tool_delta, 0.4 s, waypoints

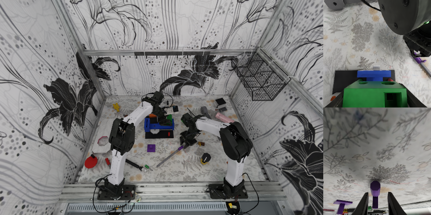R 142 861 390, -30 93 -21, 59 0 -80, 32. L 50 757 523, 62 79 1, 1 0 -100, 66. Camera 895, 0 77 64, 100 1 0

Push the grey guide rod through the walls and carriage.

R503496516502502500501 L500500500500500500459
